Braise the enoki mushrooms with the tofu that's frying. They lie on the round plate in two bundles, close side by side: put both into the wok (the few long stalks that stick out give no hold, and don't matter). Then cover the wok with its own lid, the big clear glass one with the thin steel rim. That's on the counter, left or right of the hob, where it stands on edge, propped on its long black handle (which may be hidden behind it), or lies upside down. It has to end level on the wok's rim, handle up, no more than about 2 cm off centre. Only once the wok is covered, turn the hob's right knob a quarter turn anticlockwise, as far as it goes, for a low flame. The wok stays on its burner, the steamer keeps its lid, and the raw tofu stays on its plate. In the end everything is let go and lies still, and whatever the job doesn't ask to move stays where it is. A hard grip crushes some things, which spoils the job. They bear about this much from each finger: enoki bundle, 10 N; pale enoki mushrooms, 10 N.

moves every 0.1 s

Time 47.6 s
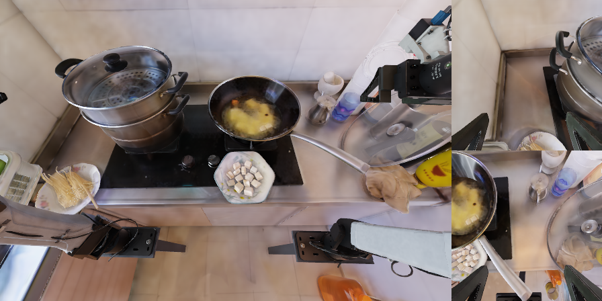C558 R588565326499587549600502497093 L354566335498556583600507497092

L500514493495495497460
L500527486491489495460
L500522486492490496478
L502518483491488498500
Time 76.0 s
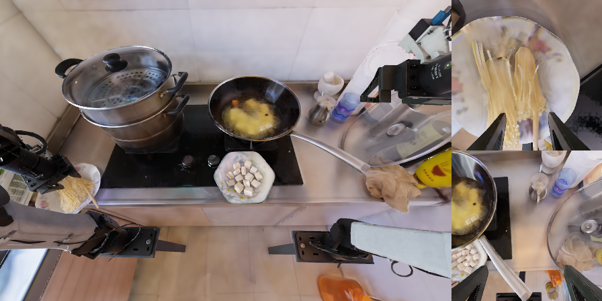C558 R588565326499587549600502497093 L369631302490599504569504572051

hold
L503498486497502498506
L506496475496504496506
L506495470495505495500
L504497480497506497500
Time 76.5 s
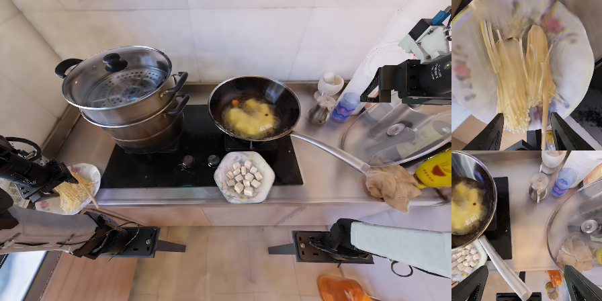C558 R588565326499587549600502497093 L370630295493600501570504571057

L504498485497506497500
L505498484497506497500
L505498484497505497500
L504498486497504497500
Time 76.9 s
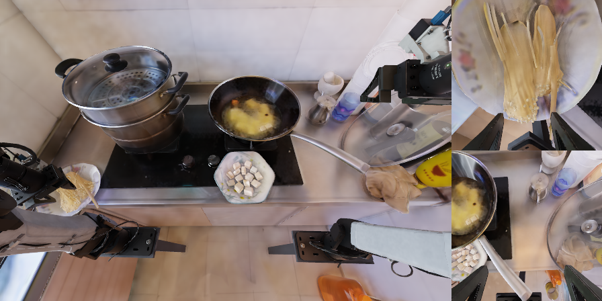C558 R588565326499587549600502497093 L371629291496600498573504568057

L504499488497504497500
L503499489498503498500
L503499489498503498500
L503499489497503498500
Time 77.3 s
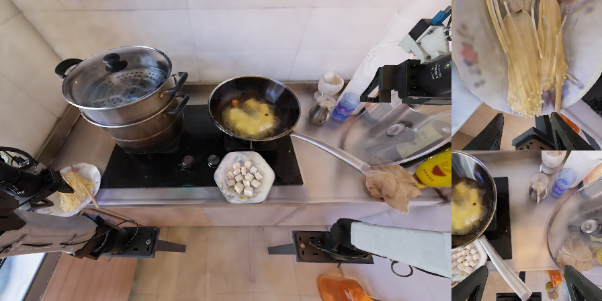C558 R588565326499587549600502497093 L372628288497600497575504566057

L503499489497503498500
L502500492498502498500
L501500494
L502500496
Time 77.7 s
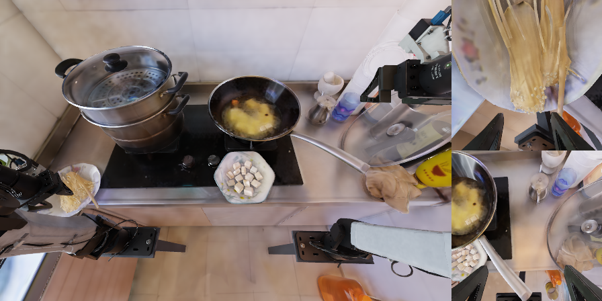C558 R588565326499587549600502497093 L372628286498600497576504565057

L502500497
L502500497
L501500498
L500500498
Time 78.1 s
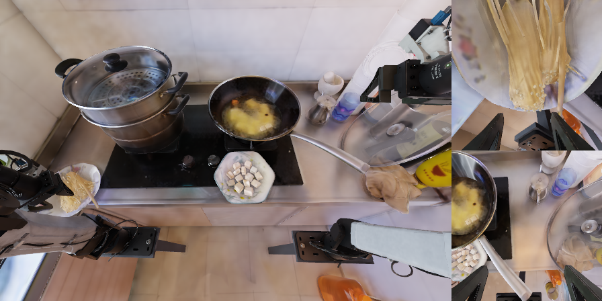C558 R588565326499587549600502497093 L373628286499600496576503565057

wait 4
L500503500
L500506500
L501509500
L500511500
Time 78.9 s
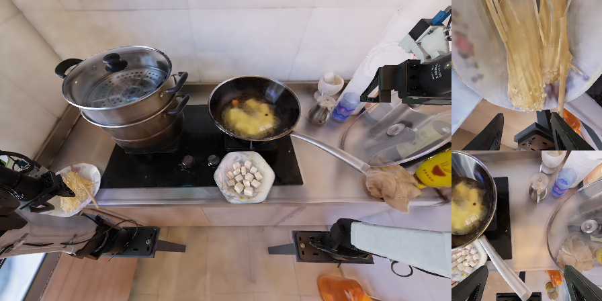C558 R588565326499587549600502497093 L373629285500600496576503565057

L499511500
L500512500
L501510500
L501511500
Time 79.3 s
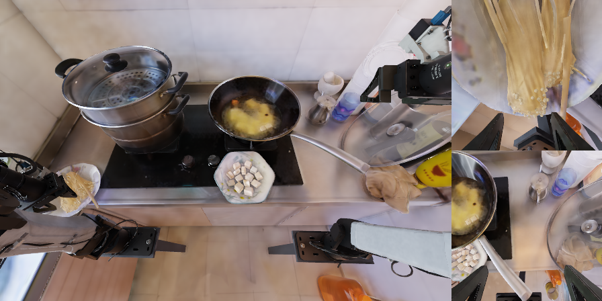C558 R588565326499587549600502497093 L373631285499600496576503565057

L501512500
L501514500
L501514500
L501513500
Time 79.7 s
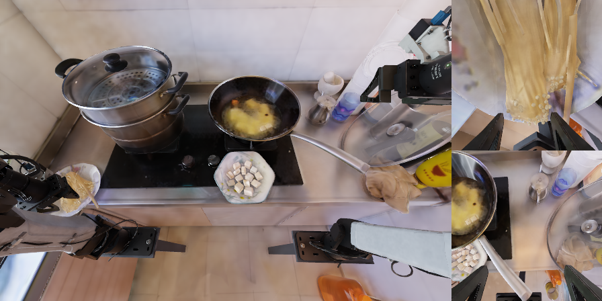C558 R588565326499587549600502497093 L373634285499600496576503565057

L501513500
L501513500
L502512499
L501511498
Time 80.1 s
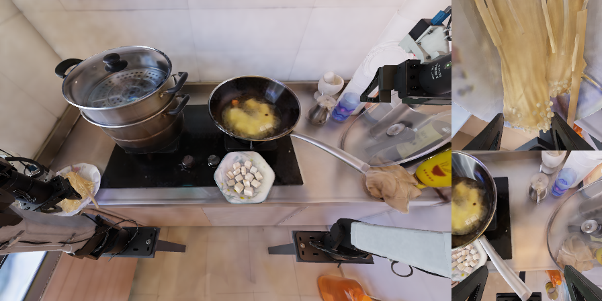C558 R588565326499587549600502497093 L373637285499600496576503565057

L499510498
L496508496
L495506495
L496505496
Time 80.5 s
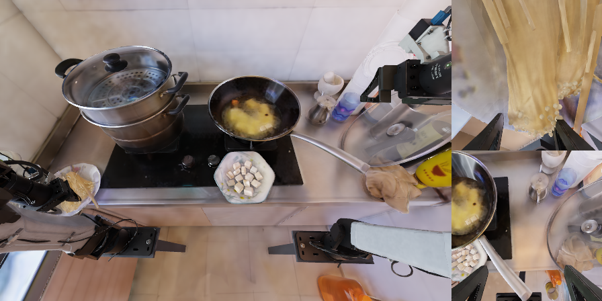C558 R588565326499587549600502497093 L372638284500600496576503565057

L494504498
L492504499
L491503500
L489502504
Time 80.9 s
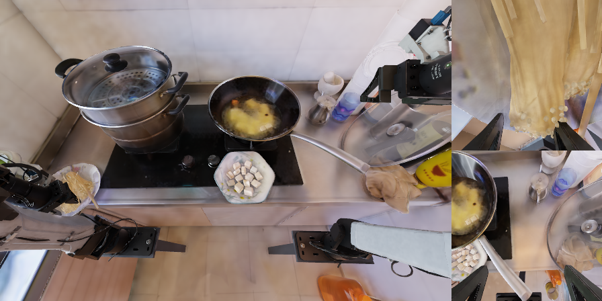C558 R588565326499587549600502497093 L372639283501600495576502565057

L487502507
L486503508
L486502508
L487502509
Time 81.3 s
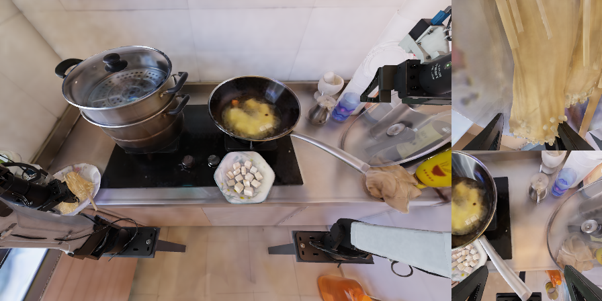C558 R588565326499587549600502497093 L370639284501600495576502565057

L487503510
L487503511
L487503512
L500500500500500500500
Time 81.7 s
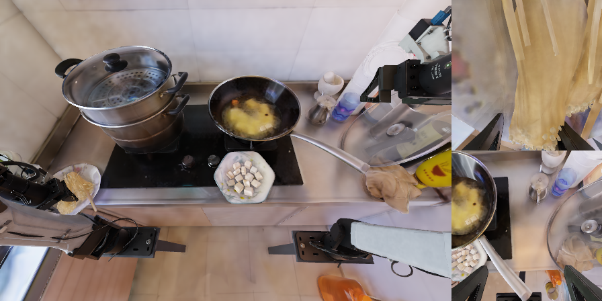C558 R588565326499587549600502497093 L367640285501600495576502565057

L500500500
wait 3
L498500504500502501500
L497499506500504502500
L496499506500504502500
L494499508500504502500
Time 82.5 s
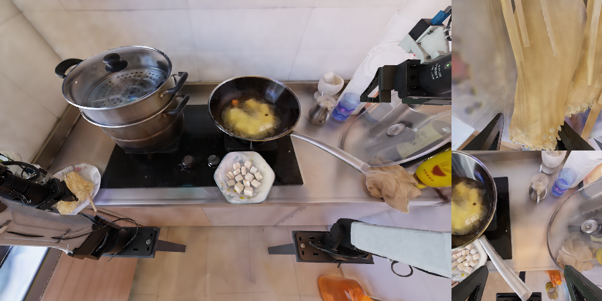C558 R588565326499587549600502497093 L367640285501600495577502564057

L492499510500503502500
L490499511
L488500512
L487501513
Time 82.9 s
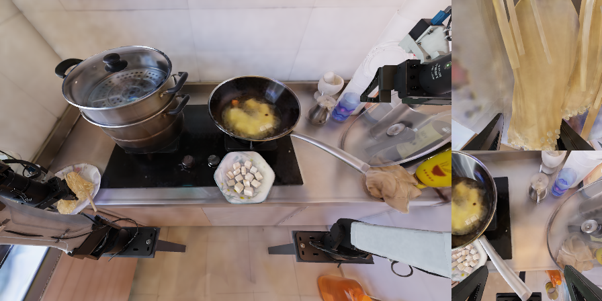C558 R588565326499587549600502497093 L367640286501600495578503562057

L488501512
L488502512
L488503513
L489502512
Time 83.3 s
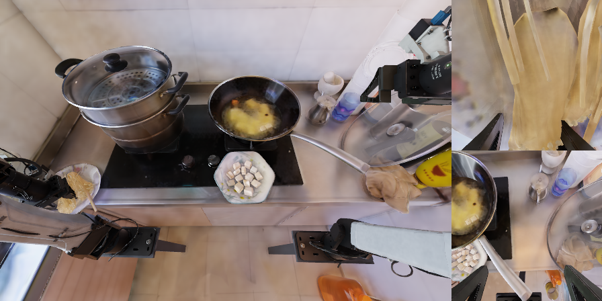C558 R588565326499587549600502497093 L365641288501600495579503562057

L491500510
L492499508
L492499508
L492499508
L492499508
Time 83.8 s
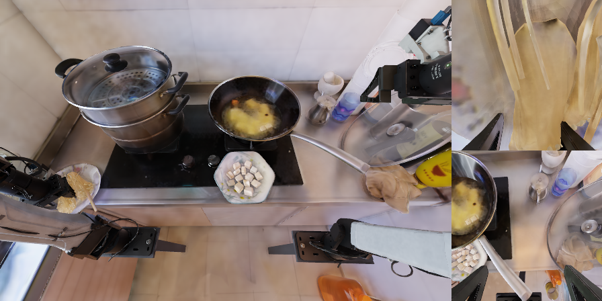C558 R588565326499587549600502497093 L364641289500600495579503562057

L494500506
L497500503
hold
hold
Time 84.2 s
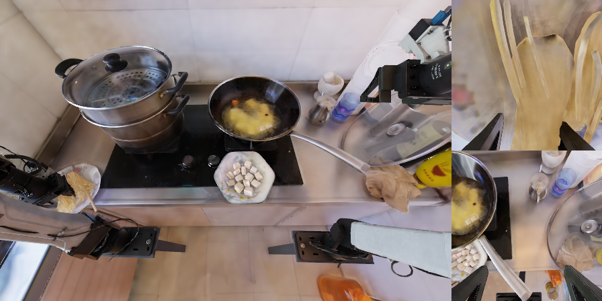C558 R588565326499587549600502497093 L363641290499600495579504562057

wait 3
L501501502500500500495
L503502503500500500495
L503502502500500500495
L503501500500500499495
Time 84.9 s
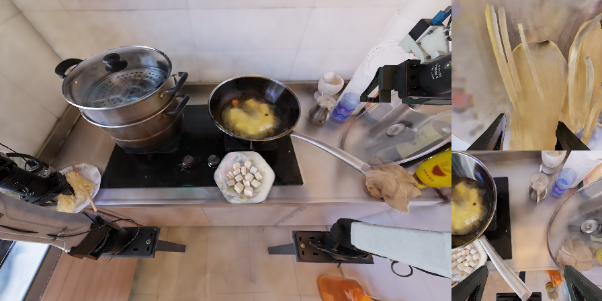C558 R588565326499587549600502497093 L363641291499600495579504561050

L503501499500499499495
L503501499500500499495
L503501499500500499495
L503501499500500499495
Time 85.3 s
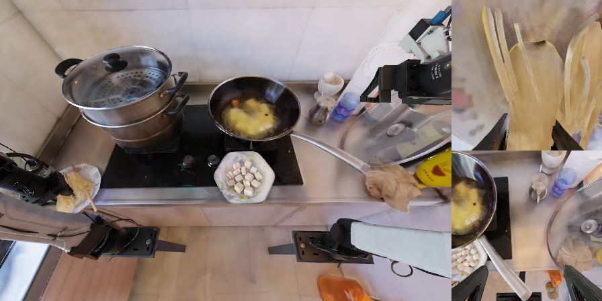C558 R588565326499587549600502497093 L363641291499600495579504562043

L503501499500500499495
L503501498500500499495
L502501498500500499495
L502501498500500499495
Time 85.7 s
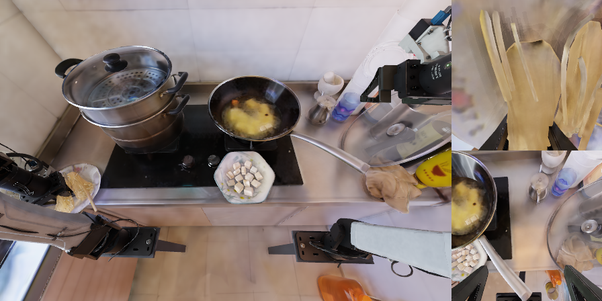C558 R588565326499587549600502497093 L363641291499600495579504562036

L502501498
L502501498
L502501498
L502501498
L502501499
L502501499
L502501499
L502501499
L502501499
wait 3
L500494500
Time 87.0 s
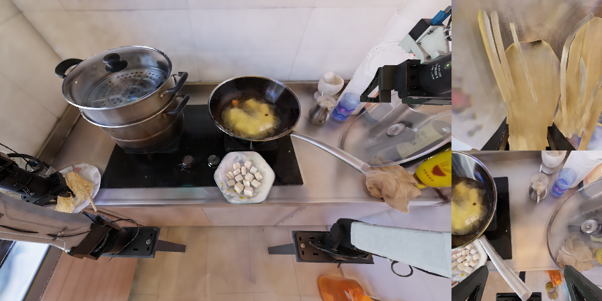C558 R588565326499587549600502497093 L364642291499600495579504562034

L500488500
L498477501
L494466504501500503500
L487456508503500506500
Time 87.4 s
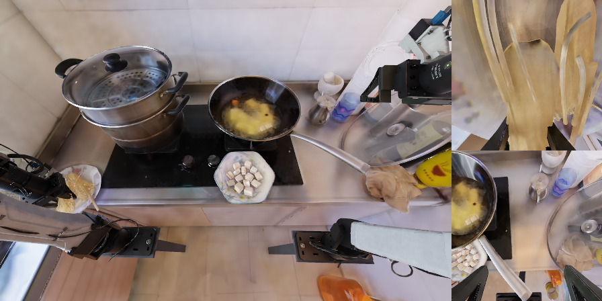C558 R588565326499587549600502497093 L368638288506599491579501561034

L482450510504500508500
L482462510505499509500
L483476509504499508500
L487485507503500506500
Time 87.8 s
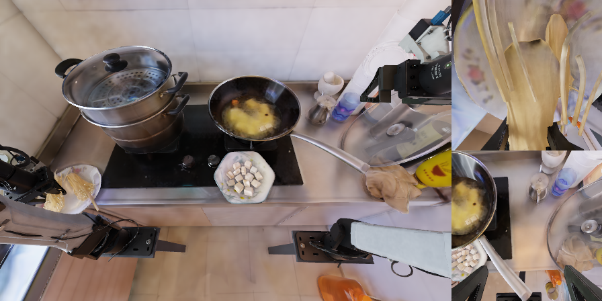C558 R588565326499587549600502497093 L366630289503600493579502561034

L487486506503500506500
L487487506503499506500
L487487506503499506500
L490488505502500505500
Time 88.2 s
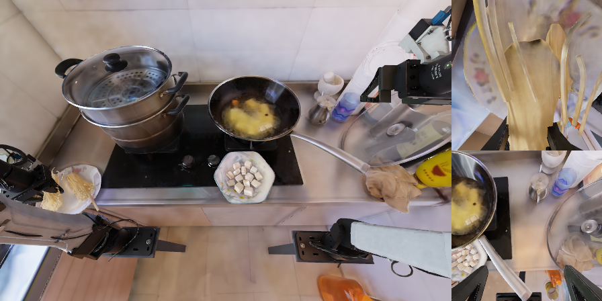C558 R588565326499587549600502497093 L364628290501600494579503562034

L494492503502500503500
L497496502
hold
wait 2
L512492503
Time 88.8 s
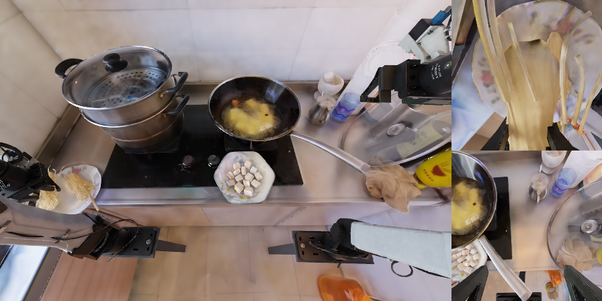C558 R588565326499587549600502497093 L364627291499600495579504562034

L525485506502500500500
L534479509503500500500
L527487507503499500500
L531492506503498497500
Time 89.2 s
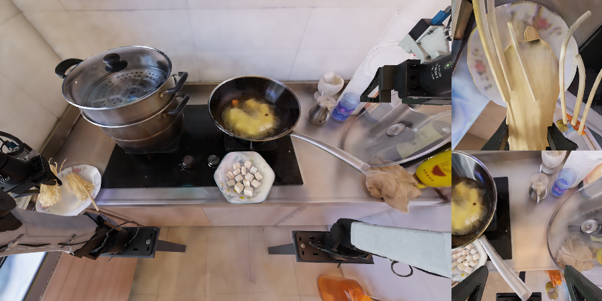C558 R588565326499587549600502497093 L371619293495600498580505560034

L537493505502498495500
L545490506503498495500
L534495505503497496500
L534496503503497495500
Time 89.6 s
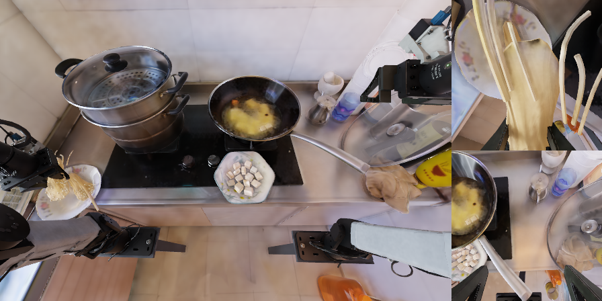C558 R588565326499587549600502497093 L381612296495600503580503560034

L538496502502498494500
L545492502503499494500
L534496502502498495500
L533496501502497494500
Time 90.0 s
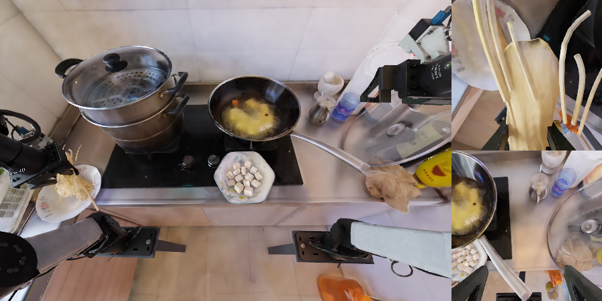C558 R588565326499587549600502497093 L392607296496600507581499558034

L536495500502498493500
L541490501503499494500
L530492502503498495500
L530490502504498495500
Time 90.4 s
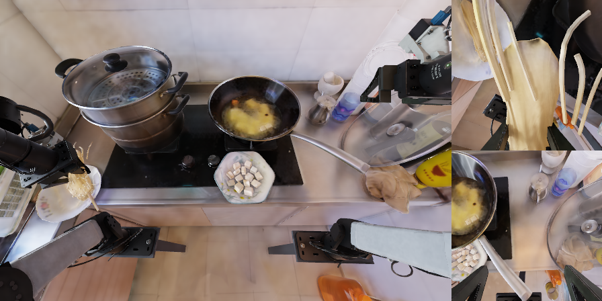C558 R588565326499587549600502497093 L403604296499599510582495556034

L533487501504499495500
L539482501506500494500
L528486502505498495500
L528487501504498494500
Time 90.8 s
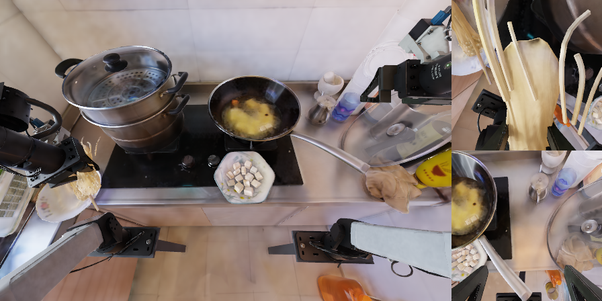C558 R588565326499587549600502497093 L413598296502599517584489553034

L533486498503500493500
L539482497504502492500
L528486499503499493500
L528487500502499493500
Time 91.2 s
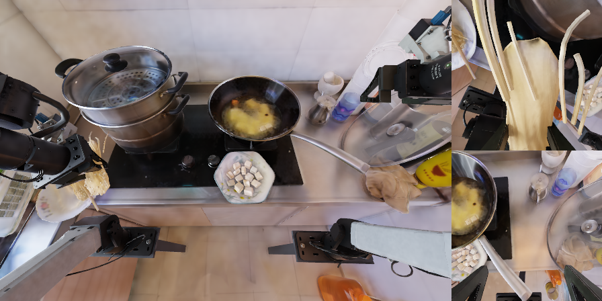C558 R588565326499587549600502497093 L423592295508597524587482546034

L532486499501501493500
L538483499502503492500
L527488499500500494500
L527490502500499494500
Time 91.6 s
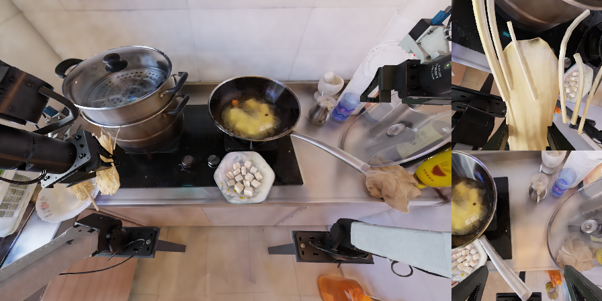C558 R588565326499587549600502497093 L435586293518595527589473538034

L531489505500501495500
L538486509500503494500
L527492510499500497500
L527495512498499498500
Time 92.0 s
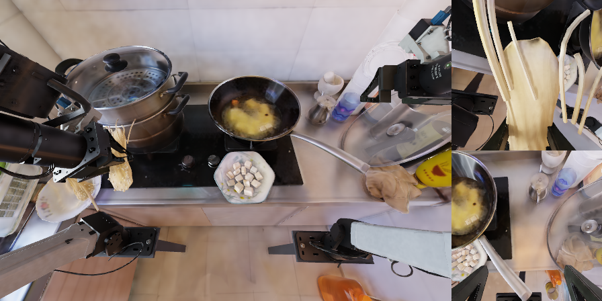C558 R588565326499587549600502497093 L445581294526593527589466531034

L532495513499500499500
L539492516500502498500
L528498513
L528500515500500500500
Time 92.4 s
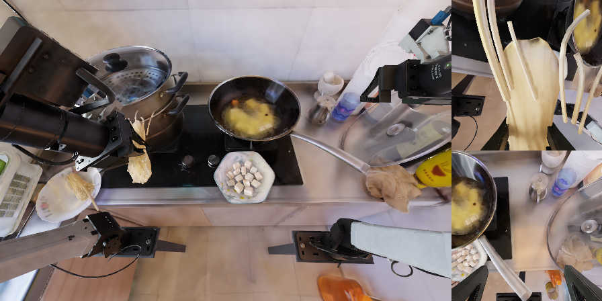C558 R588565326499587549600502497093 L456579297529592526589464527034

L533500517501501500500
L540497519502502499500
L529500515
L529502516500501501500
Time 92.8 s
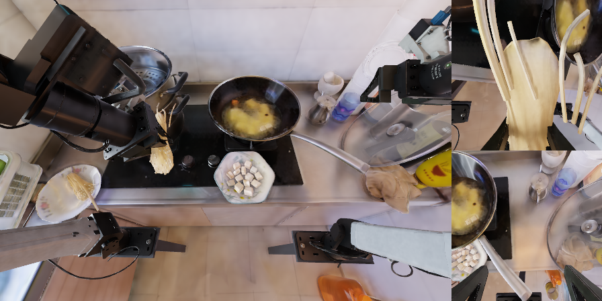C558 R588565326499587549600502497093 L467577302532591526589462523034

L532502519501501501500
L540503523502502501500
L530506517
L528508519501501502500
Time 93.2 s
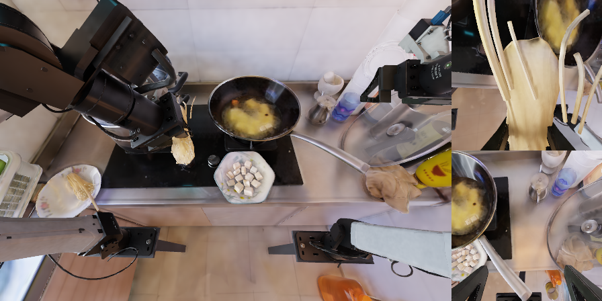C558 R588565326499587549600502497093 L477577307534590527590460519034

L531506523502501501500
L538508527503502501500
L529511520501501503500
L526513521501501503500
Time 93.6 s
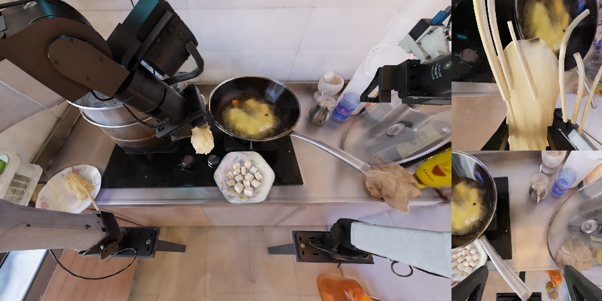C558 R588565326499587549600502497093 L487578314535589528590459518034

L528512526502501502500
L534513532503502501500
L525515524502502503500
L522518525502502503500
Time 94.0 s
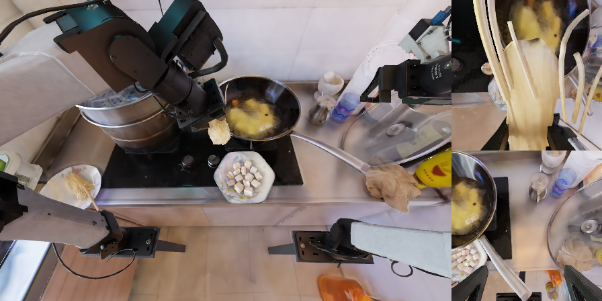C558 R588565326499587549600502497093 L496580321537588530589458515034

L524517530503501503500
L529519536503501502500
L521520528501501504500
L518523529501501504500
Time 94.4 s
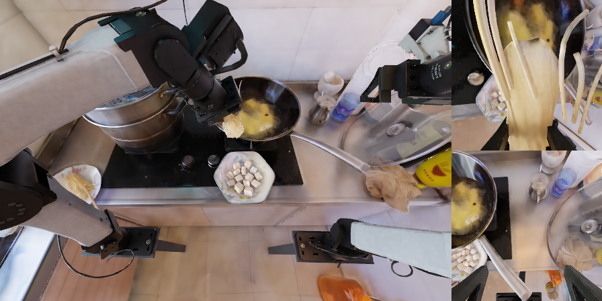C558 R588565326499587549600502497093 L504583328537588531590457513034

L519522533502501502500
L522525539503500502500
L516525529501500503500
L516528528501501503500
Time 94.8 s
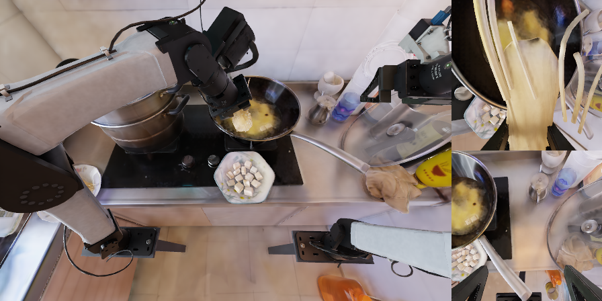C558 R588565326499587549600502497093 L511587337538587533589457511034

L517528531502501503500
L521531537503501502500
L514531529501501503500
L513534527500501504500
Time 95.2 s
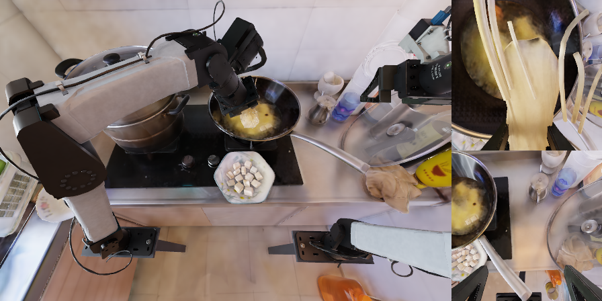C558 R588565326499587549600502497093 L517593345538586534590456509034

L515534529501501503500
L520536534502501502500
L513535526501501503500
L512538525501501504500
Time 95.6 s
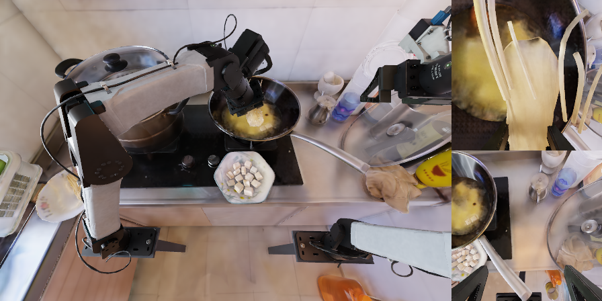C558 R588565326499587549600502497093 L523600352539585536590456507034

L513538526502501503500
L515539528502501503500
L510540524501500504500
L506538520500500504500
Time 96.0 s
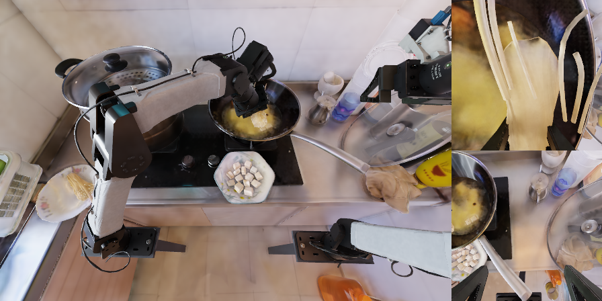C558 R588565326499587549600502497093 L528608358539584537590456505034

L504532518501500503500
L503528517
L501528515501500503500
L500528513500500503500
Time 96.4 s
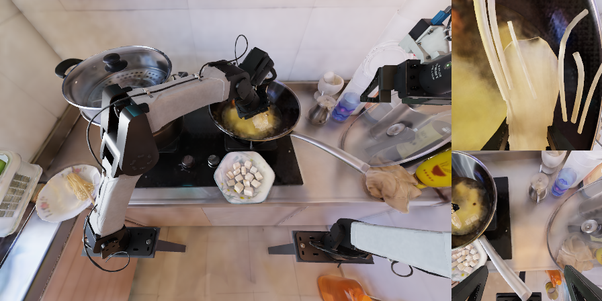C558 R588565326499587549600502497093 L530612361540584538590456503034

L500527512500499503500
L500527511500499503500
L500527511500499503500
L499527511500499504500
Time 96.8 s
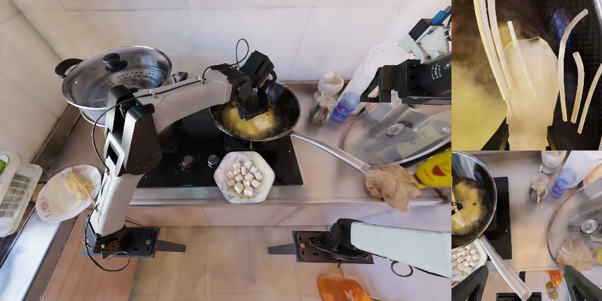C558 R588565326499587549600502497093 L531614362540583538589455503034

L498526510500499504500
L498524509500499504500
L497520509500499503500
L497519508500500503500
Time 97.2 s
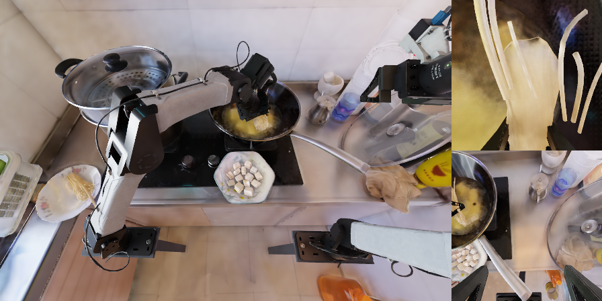C558 R588565326499587549600502497093 L531616363540583539590456503034

L497519508499500503500
L497519507499499503500
L497518506499499503500
L498511504
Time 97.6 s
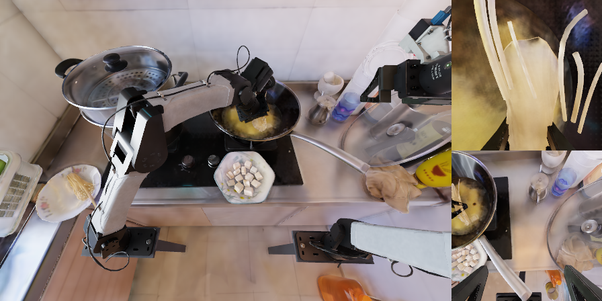C558 R588565326499587549600502497093 L531620364538585538591458504034

L499504502
hold
hold
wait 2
L500499500500500500518
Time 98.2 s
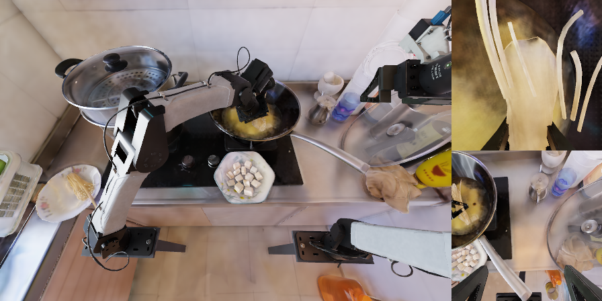C558 R588565326499587549600502497093 L530621364537585538591459504039

L500499500500500500518
L500499500500500500509
hold
hold
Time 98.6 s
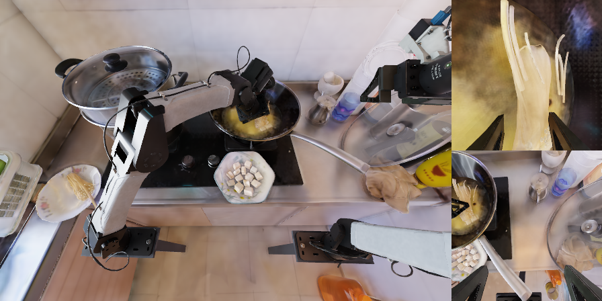C558 R588565326499587549600502497093 L531620365537584539591458504052

hold
L490486490
L481470480499499501500
L469457468499497503500
L462441461500496503500
